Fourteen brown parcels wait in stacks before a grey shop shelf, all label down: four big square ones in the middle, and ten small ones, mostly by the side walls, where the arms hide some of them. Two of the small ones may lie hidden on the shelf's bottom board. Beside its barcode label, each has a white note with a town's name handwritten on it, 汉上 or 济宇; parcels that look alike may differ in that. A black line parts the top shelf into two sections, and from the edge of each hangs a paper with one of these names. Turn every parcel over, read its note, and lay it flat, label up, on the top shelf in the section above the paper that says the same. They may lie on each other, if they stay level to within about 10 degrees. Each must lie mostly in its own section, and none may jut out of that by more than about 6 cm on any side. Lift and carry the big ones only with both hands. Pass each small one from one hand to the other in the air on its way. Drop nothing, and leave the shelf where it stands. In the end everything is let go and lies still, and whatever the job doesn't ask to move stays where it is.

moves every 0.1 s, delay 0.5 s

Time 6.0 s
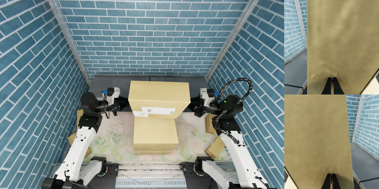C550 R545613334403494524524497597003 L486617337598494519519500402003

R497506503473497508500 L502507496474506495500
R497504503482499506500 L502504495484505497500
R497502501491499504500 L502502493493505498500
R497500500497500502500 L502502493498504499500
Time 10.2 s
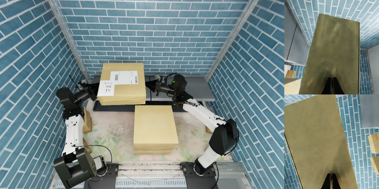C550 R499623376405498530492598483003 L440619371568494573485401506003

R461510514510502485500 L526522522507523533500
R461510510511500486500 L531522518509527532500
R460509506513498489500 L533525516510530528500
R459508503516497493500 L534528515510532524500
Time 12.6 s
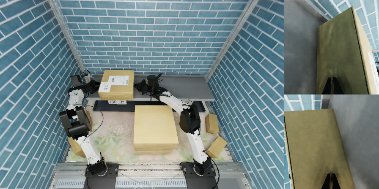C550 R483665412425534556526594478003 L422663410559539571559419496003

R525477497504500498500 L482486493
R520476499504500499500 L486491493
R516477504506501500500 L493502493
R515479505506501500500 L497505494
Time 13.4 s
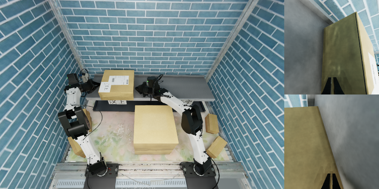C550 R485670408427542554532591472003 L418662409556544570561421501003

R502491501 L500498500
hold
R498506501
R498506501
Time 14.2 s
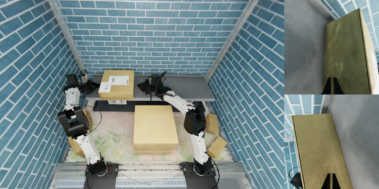C550 R490663409428539557531592477003 L418663407558544568560420501003

R499504501
R500504501
R500504501
R500505501
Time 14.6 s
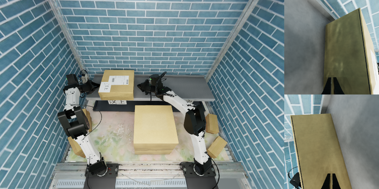C550 R490663409428539557531592477003 L418663407558544568560420501003

R505498496509494495500 L498489497509501507500
R511492490518487491500 L495478493518503514500
R526487482527482487500 L496461480527505521500
R540471477533480486500 L495439469536506526500
R553455472540478486500 L501428459542509530500
R557453469543477485500 L506427454545511532500
R556463465543476484500 L515443451544514531500
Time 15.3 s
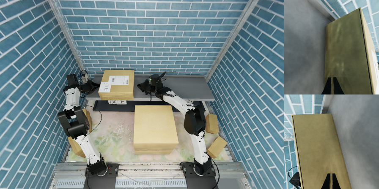C550 R490665409427539557534592480003 L418665407558544568561421500003

R553473463542475483500 L521458450542516531500
R551480460541475483500 L528474450540518530500
R551483459541475484500 L533481450540518530500
R549484457542475484500 L539491449540519530500
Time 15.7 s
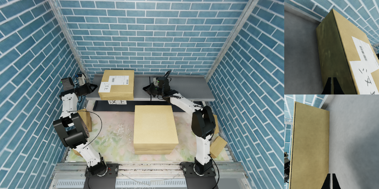C550 R503665403424538553549587508003 L416654397554536576575438477003

R547486455543475485500 L541496448540520530500
R543491452543476485500 L543502449540520530500
R540497450541476486500 L544508450540520529500
R536501448540477486500 L546514451539519528500
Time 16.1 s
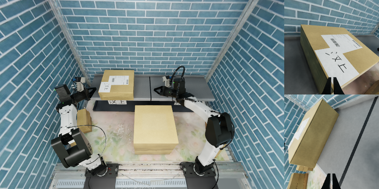C550 R522659393420533550557567547003 L423645380558521579581472448003

R533505447539478487500 L547517452539519527500
R526509444537479488500 L549519454539519526500
R521511442535480489500 L548521455539519525500
R513512440534481490500 L546523458538518523500
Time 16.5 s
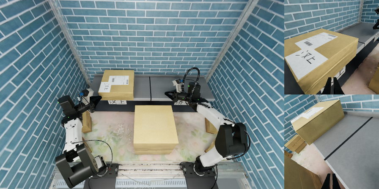C550 R540656382416527547554532578003 L435647364569510572571512430003

R507513439533481491500 L544524461538517522500
R500514437532482492500 L542524465539517520500
R496515437531482493500 L540523467539517519500
R493516436529483494500 L537519474539517517500
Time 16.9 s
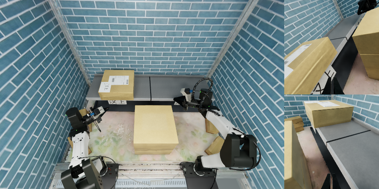C550 R552657369413522543542489590003 L449655348580505560549552430003

R491515437528484494500 L534515479538517515500
R490515441524485495500 L528510491531514512500
R489515445521487497500 L524507501523510508500
R491512456513490499500 L519506504511506504500
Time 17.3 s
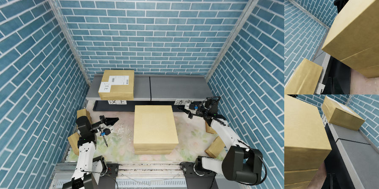C550 R555661353410520538524451584003 L464663335590503544523582448003

R492510464506493501500 L517503504504503502500
R494505476500495503500 L510500504
R496504483495496504500 L505499504
R496503487492496505500 L501501506498497500500
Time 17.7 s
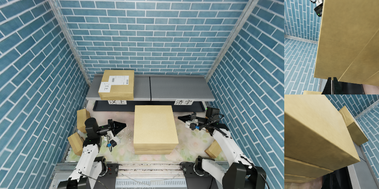C550 R553665337407519532506422563003 L475667328597503525503597478003

R496503488490496506500 L501501505497497500500
R497502489490497506500 L501502505496497500500
R497501489490497506500 L501502504496497500500
R497501490490497505500 L500502503496498500500
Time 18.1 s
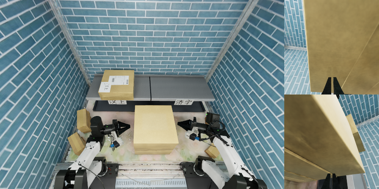C550 R552667330407519530498413549003 L480669327598503518499599485003

R498502492492498504500 L500502502497498500500
R499501495494499502500
R500499497
hold
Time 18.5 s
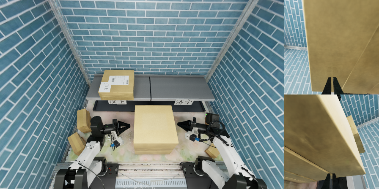C550 R552668329406518529498413548003 L481669328598503519499599485003

R500498501
R501498502
R501497503
R501497503
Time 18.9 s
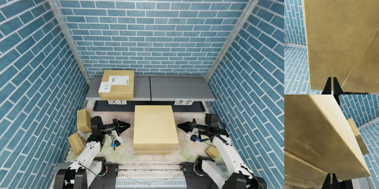C550 R551668326405516525500417555003 L481669329598504521500599483003

R500499502
hold
hold
hold
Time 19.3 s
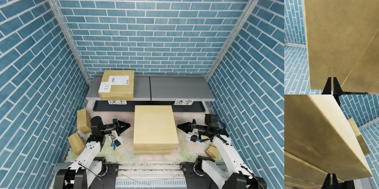C550 R551668326405516525500417556003 L481669329598504521500598483003

R493499507500502500500 L508497504501499500500
R486496514500504501500 L516495508502497500500
R482501507500501501500 L518497506501499500500
R482504501499499501500 L515500503501500500500
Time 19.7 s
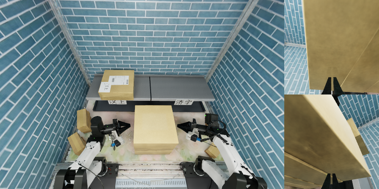C550 R551668326405516525500417556003 L481669329598504521500598482003

R489500501503498500500 L509499501501502499500
R493497501509497500500 L506497498502503499500
R494495503519497499500 L504497500503503499500
R493495504527496498500 L503497501503503500500
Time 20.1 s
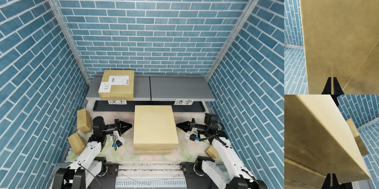C550 R549667327404515525501417555003 L484669328598504519499598482003

R492497504532495497500 L503497503503503500500
R491497503535495497500 L502496504502503500500
R491502500529494497500 L502498505498503500500
R490506496522493498500 L501500505495503500500
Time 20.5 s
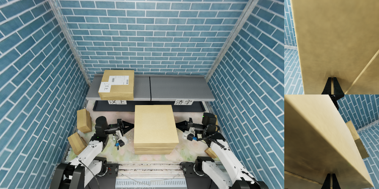C550 R546667327404514524501415553003 L487670328598504518499598481003

R490496492507493500500 L502489504490502499500
R490486489494494503500 L502479502486502498500
R490470488479495506500 L502463501476501495500
R490456489469496509500 L502449502469501493500
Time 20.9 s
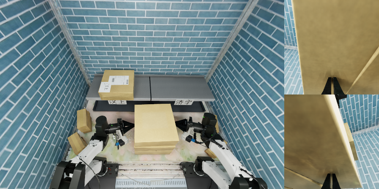C550 R546667330404510527498404529003 L487670329598504518499598481003

R490449491465496511500 L502442502466501491500
R491451491462495511500 L502443502464502491500
R491457492460495512500 L502449501463502490500
R491458492461494512500 L502450500464503490500
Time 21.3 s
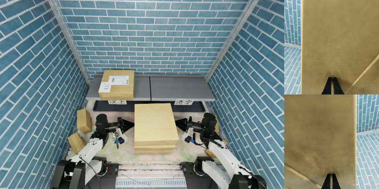C550 R546666331404509527498404527003 L487668330598506517500595470003

R491464492461494512500 L501454499465504490500
R491466492462493513500 L501455499466504490500
R491471493462493513500 L501461499467505490500
R491475494463493512500 L501467500467505490500
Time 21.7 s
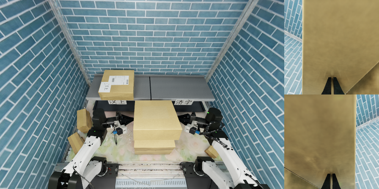C550 R546650332404507527509416553003 L487654332598504518507581442003

R491479495464493512500 L501474501467505490500
R492482495465493512500 L501477501468505489500
R492486495465493511500 L501478500469505489500
R492490495465493511500 L501481500469505490500
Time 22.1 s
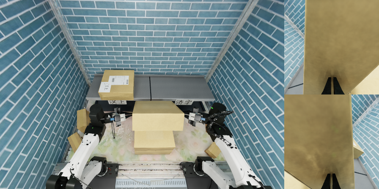C550 R545639334404504526520448583003 L486642333598501518515548414003

R492495496464494510500 L501486499468505490500
R492498497464494510500 L502491500468506491500
R492503497463495510500 L501495500467505491500
R493506498462495510500 L501496501467505491500
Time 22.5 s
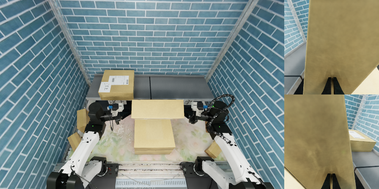C550 R545636335403501525524482595003 L486640335599498517517514402003

R493507498463496510500 L501498500468504492500
R494507498464497509500 L500499502469503492500
R494504497474497507500 L500496500478503494500
R494501497484498504500 L500494500488502496500
